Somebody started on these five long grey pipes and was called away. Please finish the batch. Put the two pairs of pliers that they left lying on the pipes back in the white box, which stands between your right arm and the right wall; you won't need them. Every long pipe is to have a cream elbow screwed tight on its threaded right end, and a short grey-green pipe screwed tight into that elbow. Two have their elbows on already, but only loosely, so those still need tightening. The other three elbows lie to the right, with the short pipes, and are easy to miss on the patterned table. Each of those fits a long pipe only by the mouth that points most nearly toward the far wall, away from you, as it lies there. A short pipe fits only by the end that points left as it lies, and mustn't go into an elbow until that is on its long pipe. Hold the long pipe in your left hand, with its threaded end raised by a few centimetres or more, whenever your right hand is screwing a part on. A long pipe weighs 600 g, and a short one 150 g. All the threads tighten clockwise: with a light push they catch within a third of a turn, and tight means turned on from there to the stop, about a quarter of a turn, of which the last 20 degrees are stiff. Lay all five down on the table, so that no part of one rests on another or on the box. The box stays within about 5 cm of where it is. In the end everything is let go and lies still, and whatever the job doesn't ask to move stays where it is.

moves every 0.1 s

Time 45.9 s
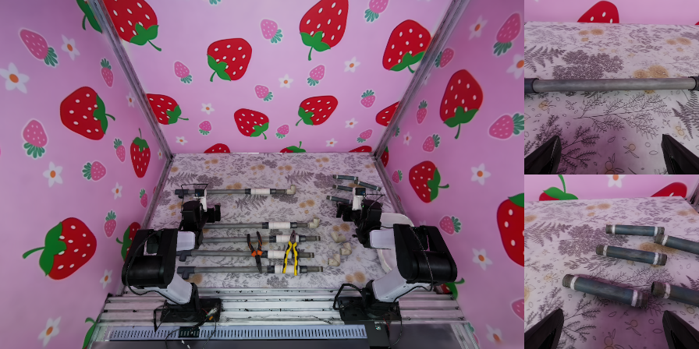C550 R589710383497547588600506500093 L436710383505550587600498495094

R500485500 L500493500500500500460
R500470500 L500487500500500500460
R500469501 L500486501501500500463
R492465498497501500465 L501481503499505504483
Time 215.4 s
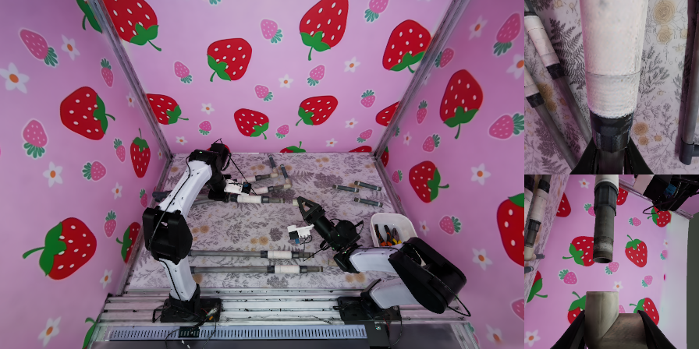C550 R529671362440485579483406470045 L461685372513599507486509401022

R499497500
hold
hold
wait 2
R490503503499501502490
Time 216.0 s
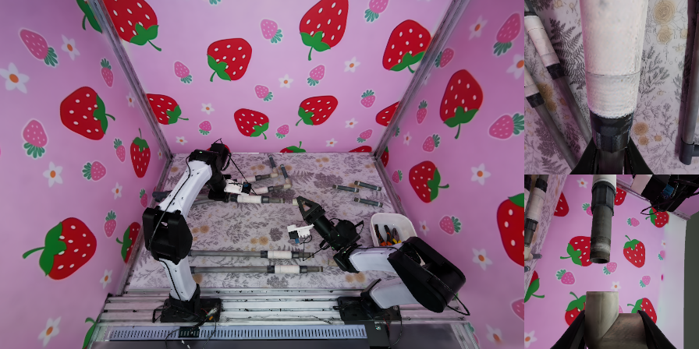C550 R528670362440484578484407468045 L461685372513599507486509401022

R480506506498501504490
R477506506498501504490
R485502506499502504490
R491497505500503504490
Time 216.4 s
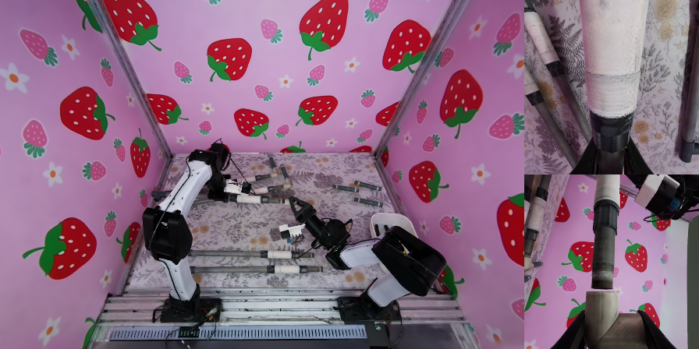C550 R522672364440484578484406469045 L460685372512599508486509401022

R488498503500502503490 L502500499
R490500500 L502500499
R494498499
R496498499493499503490 L503500499
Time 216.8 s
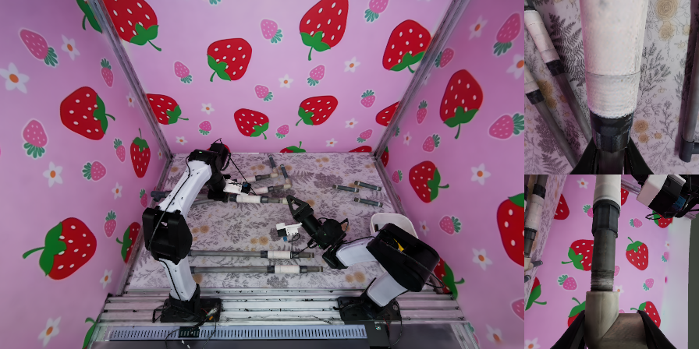C550 R520673365442484580484406470045 L460685373512599508487509401022

R496498499486500504490 L503500499
R496499500480500505490 L503500499
R496500499476500505490 L503501499
R494503500474500505490 L501502498
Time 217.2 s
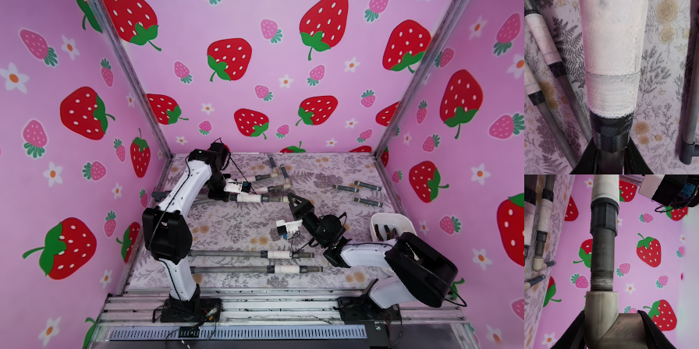C550 R521672366445495583486402485045 L461684373513599508488510401022

R494505499473500505490 L500502498
R494506498472500506490 L500502498
R494506497470500507490 L500503497
R495507497470500507490 L500503497
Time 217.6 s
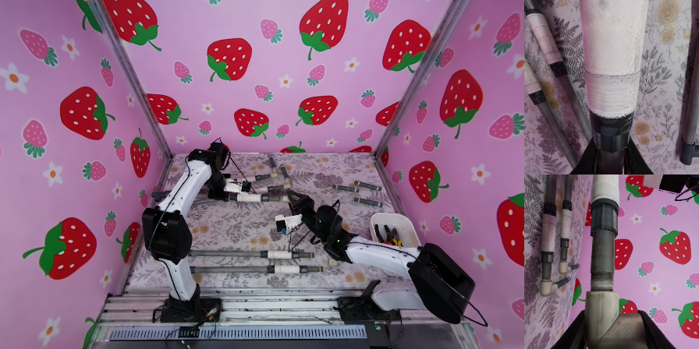C550 R521672367448513584490401509045 L461684373513599509488510401022

R495507496469500507490 L500503497
R496506496469500507490 L500502497
R496506495469500507490 L501502497
R497506494469501508490 L501502498507501499490
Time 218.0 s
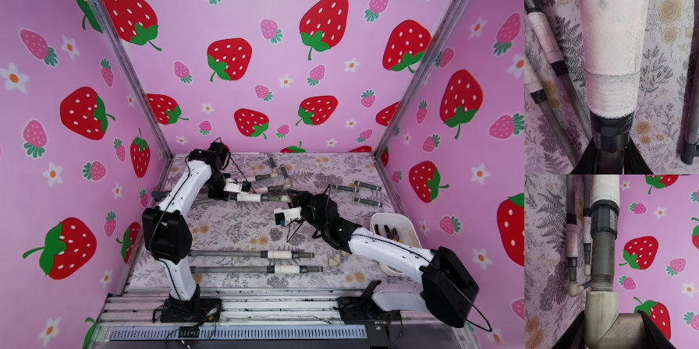C550 R520673368449531580493406533045 L460684373513599509488511401022

R497506493469501508490 L502502499515500497490
R497505494469501508490 L500499500523498497490
R495499497471502510490 L499489505529497497490
R496494499472503511490 L501483512533498497490
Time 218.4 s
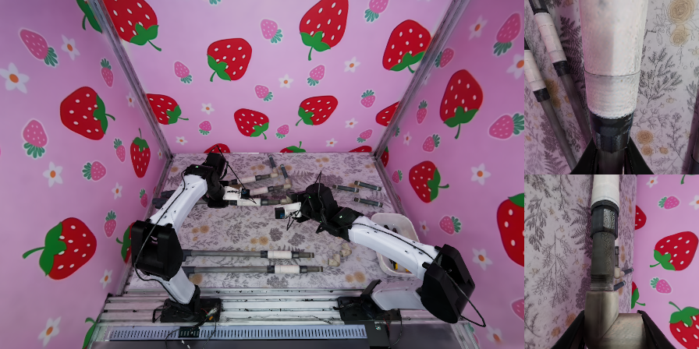C550 R520676366449555566496422562045 L460688370516596524493526404022

R498495500473505510490 L502484514534499498490
R499496500480504508490 L503485516534499498490
R499495500488504507490 L503485516534499498490
R498492501495503507490 L503482517535499498490
